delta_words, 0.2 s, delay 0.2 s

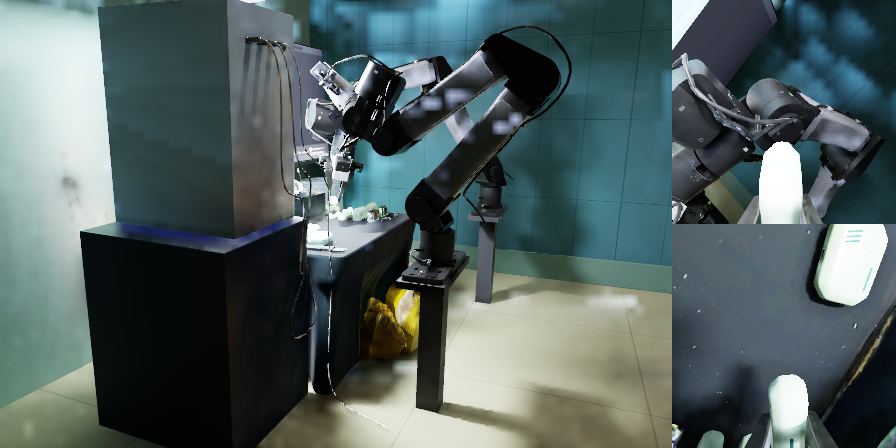R -4 196 1243, -19 97 -13, -98 -19 -4, 20. L 45 -23 1127, 3 -19 98, 68 -71 -16, 20. Camera 270, 0 21 98, 100 0 0

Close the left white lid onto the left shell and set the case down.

R right 8 up 43 away 3 tipnear 17 cw 16 tipleft 3 close 4 L right 0 close 11
